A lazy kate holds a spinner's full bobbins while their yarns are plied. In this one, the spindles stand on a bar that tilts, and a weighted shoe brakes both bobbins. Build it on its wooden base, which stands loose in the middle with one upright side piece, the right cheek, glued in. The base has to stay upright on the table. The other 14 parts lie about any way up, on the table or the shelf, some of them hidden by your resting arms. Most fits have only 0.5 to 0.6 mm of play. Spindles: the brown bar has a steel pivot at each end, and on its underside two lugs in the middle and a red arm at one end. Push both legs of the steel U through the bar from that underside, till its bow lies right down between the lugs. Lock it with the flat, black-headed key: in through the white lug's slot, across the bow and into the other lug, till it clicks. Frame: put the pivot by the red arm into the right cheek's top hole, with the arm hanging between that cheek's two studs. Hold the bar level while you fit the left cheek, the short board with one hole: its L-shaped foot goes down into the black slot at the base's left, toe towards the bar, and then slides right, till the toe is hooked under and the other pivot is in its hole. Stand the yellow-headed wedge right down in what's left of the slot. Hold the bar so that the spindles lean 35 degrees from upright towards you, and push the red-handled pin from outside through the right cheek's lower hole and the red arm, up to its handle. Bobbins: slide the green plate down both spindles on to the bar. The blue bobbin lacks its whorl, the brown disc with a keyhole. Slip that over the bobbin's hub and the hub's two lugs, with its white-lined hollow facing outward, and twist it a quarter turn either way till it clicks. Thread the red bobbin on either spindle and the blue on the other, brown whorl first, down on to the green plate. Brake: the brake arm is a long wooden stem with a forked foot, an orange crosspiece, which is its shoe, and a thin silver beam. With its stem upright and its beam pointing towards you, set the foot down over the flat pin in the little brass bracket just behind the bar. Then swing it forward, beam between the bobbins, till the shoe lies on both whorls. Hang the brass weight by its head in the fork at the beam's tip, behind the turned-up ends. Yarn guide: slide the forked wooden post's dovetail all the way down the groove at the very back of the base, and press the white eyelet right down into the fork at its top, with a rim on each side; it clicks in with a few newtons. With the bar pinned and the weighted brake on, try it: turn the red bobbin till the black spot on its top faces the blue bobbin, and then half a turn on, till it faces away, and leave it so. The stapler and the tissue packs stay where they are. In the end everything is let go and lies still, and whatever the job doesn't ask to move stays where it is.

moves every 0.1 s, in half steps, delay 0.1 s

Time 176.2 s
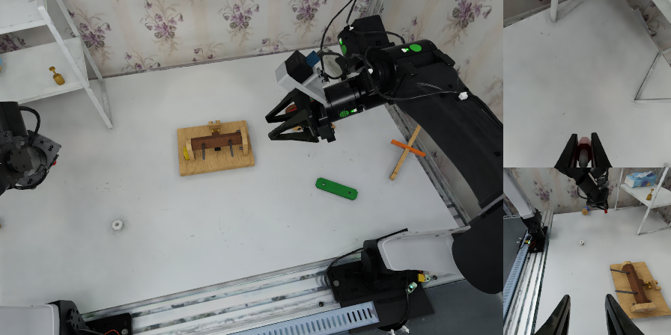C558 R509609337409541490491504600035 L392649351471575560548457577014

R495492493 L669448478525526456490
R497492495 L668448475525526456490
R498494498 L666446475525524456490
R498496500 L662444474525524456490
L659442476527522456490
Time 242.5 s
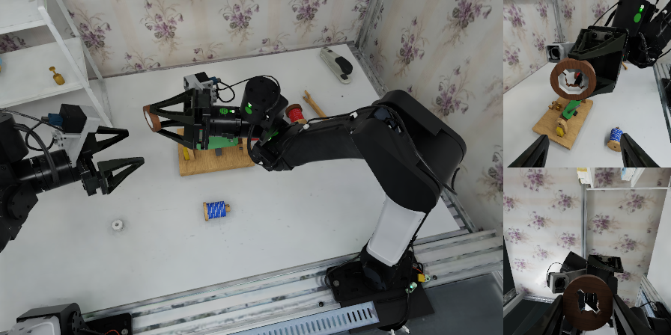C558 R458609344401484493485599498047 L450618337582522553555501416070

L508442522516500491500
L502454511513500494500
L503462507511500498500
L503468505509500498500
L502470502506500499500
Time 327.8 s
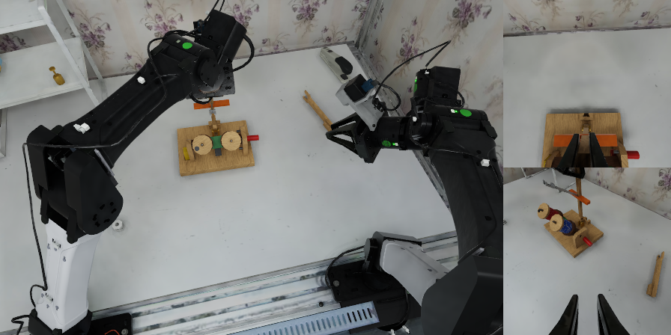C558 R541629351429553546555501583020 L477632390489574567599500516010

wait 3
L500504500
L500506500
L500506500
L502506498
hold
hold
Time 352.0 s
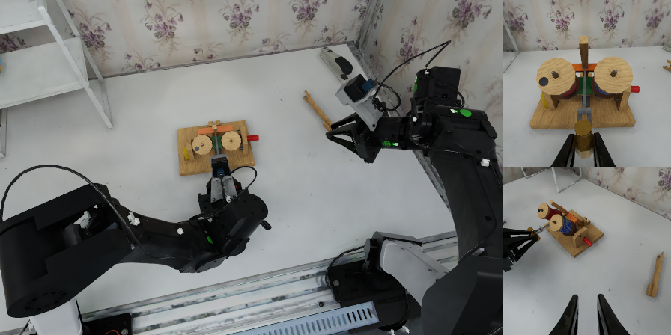C558 R541629351429553546555501583020 L484657346485523596599501516018

L502504498
L502504498
L502504498
L500504498
hold
L500504498
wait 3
L500502502
L499500504
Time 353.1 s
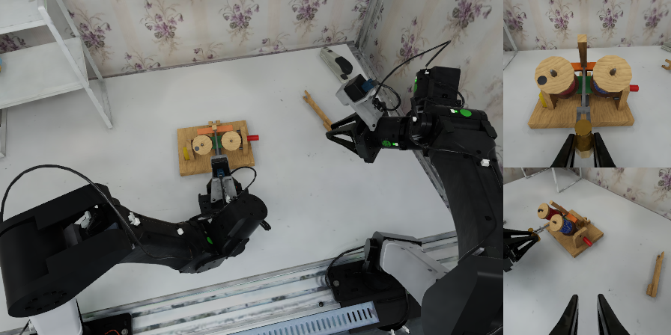C558 R541629351429553546555501583020 L484658346485523596599500515018

L499500504
L501500506
L500500508
L500500508500502500490
L500498512
L497496516
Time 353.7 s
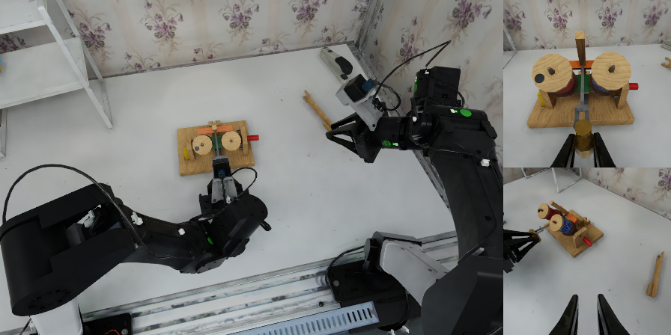C558 R541629351429553546555501583020 L485659347486523596599501514018

L494496519
L494496519
L497496516
L500496512
L500496508
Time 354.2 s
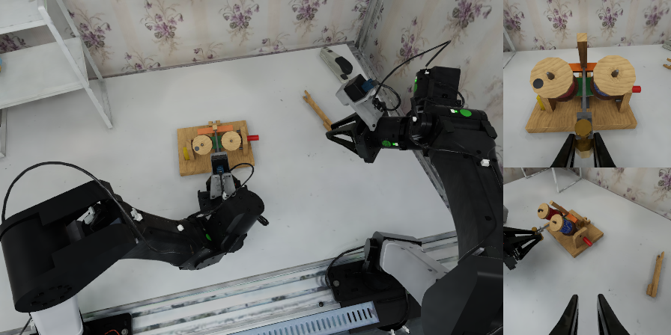C558 R541629351429553546555501583020 L484659349486523596599501514018

L500496508
L500494508
L498494508
L501494506
L501494504
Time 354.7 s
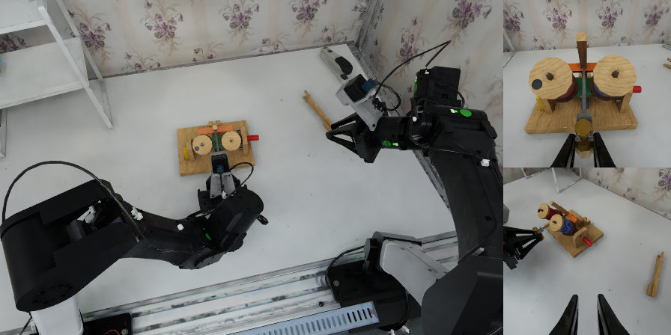C558 R541629351429553546555501583020 L484659349486523596599502514018

L504494503
L504494503
L504494503
L502496502
hold
hold
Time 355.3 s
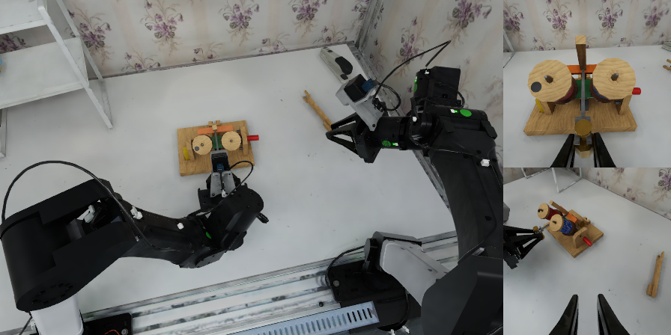C558 R541629351429553546555501583020 L484658350486523596599501514018

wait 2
L500504500
L500508500
L500512502
L500514502
L498516502
L498514502500502502490
L498510502
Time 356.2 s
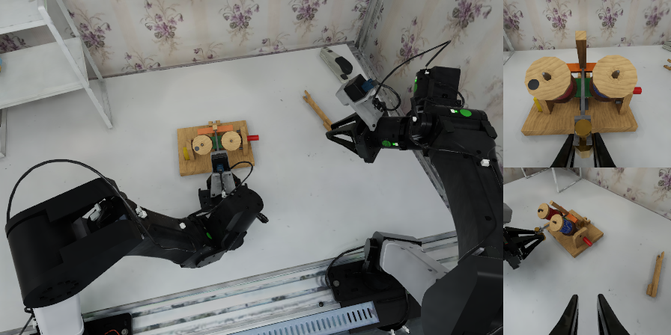C558 R541629351429553546555501583020 L484660350486523596599500514018

L498510500
L496510497
L497510495
L497510495
L495512495
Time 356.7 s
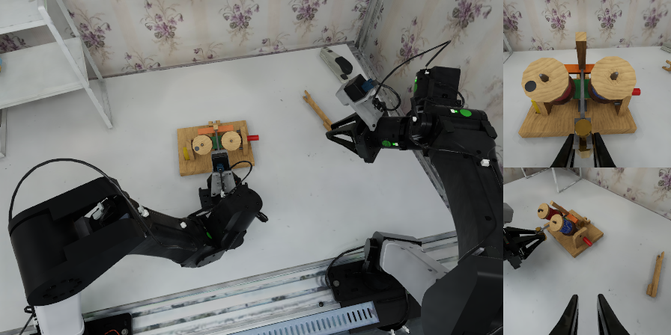C558 R541629351429553546555501583020 L484659351487522597599500514018

L495512495
L495510495
L496506497
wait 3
L500500500500500500514
L500500500500500500513
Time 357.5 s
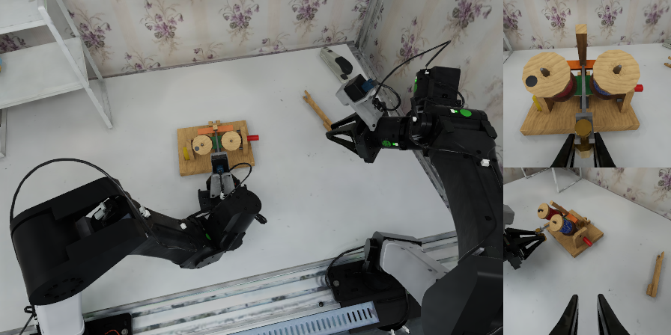C558 R541629351429553546555501583020 L484661350487523596599501513019

L500500500500500500511
hold
hold
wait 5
R503510517495502495513 L505498487
R504518531488506489513 L509496475
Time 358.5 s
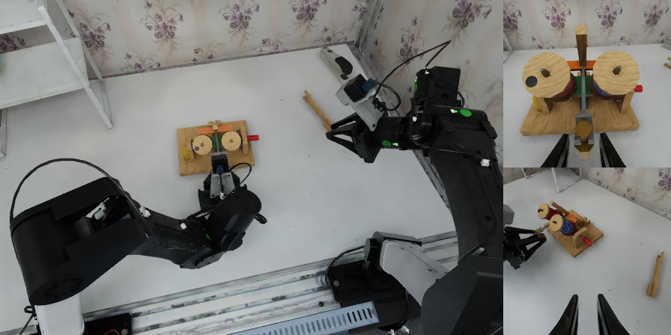C558 R541629351429553546555501583022 L484661350487523596599501513030

R511532559479512482507 L506494467500502500500
R517536581475518473500 L505488462
R526550609468526463500 L489476461500502498500
R533560625464532454500 L479458461501502496500
R537570634459536449500 L450442456497508495500
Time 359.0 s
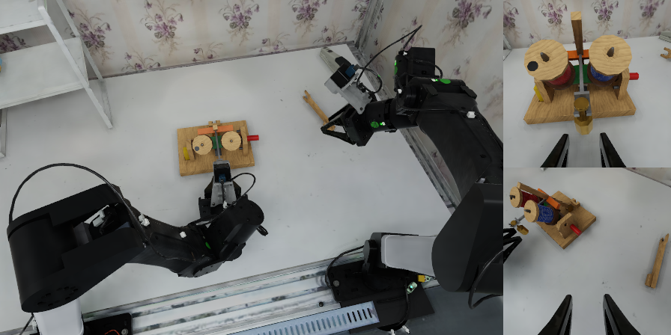C558 R542637364439569538560510579031 L484662345489525596599504510030

R541574634457538447500 L432436450494514497500
R544576629455540447500 L415436447488524498500
R544578621451540446500 L410438448485530501500
R542574600453536450500 L407448455483534505500
R539570581454532452500 L412458459482536509500
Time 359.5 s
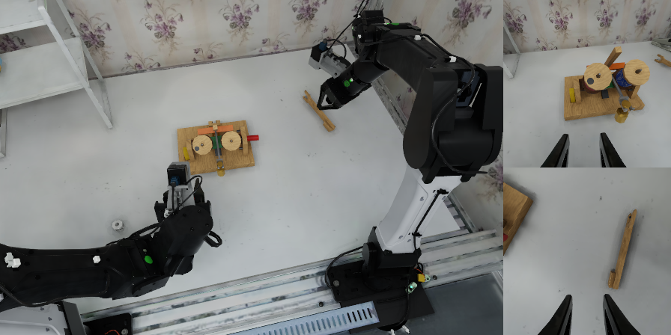C558 R547652394468592524577510563031 L467648335500528596600500501030

R535560550459528459500 L416474461477540514500
R530552532462524464500 L416484461474544517500
R523554507469516472500 L422496460472546519500
R516558493476510479500 L435508459470550521500
R510546480483506484500 L455512459470552519500
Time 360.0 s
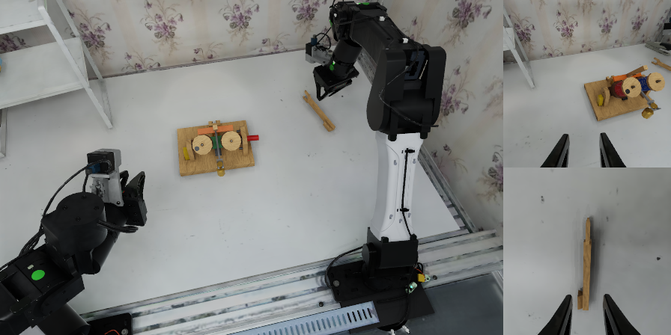C558 R551663409488599510586505550031 L443635331512532594599499488030

R506528481488504489500 L471502462471554513500
R503518484492502490500 L479482463478556506500
R501516484491500492500 L482470466483556503500
R501516484491500492500 L483464470488558500500
R501516484491500492500 L487466475488560498500
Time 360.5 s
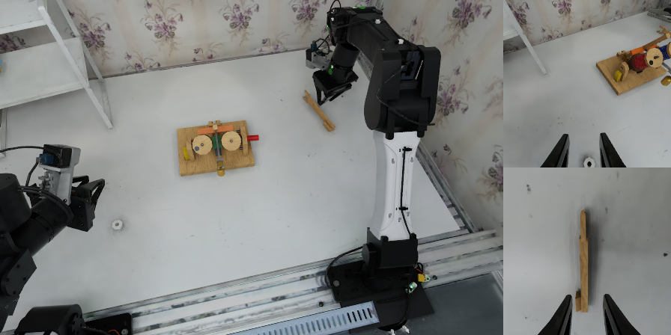C558 R552666408491599507587504548031 L424635328522551583596504472030

R500516488493500495500 L492464480495556495500
R502514490493500495500 L498460481501550494500
R503510493 L509462483505544495500
R503506496 L511464488507536495500
L516468489509526496500
